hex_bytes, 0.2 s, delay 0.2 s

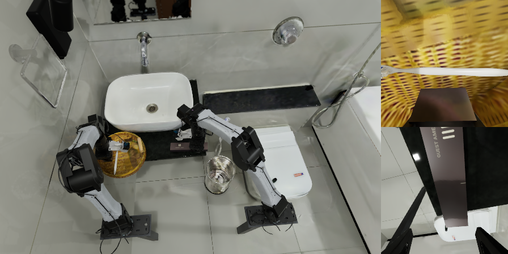R 19 915 454, 6 100 -5, 17 4 98, 78. L -429 938 410, -13 99 -2, 14 -1 -99, 46. Camera 986, -2 86 52, 100 2 0

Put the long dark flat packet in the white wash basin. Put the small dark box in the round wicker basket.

5CB9778117F9800ACA2C07FE8078058137F97F74C5
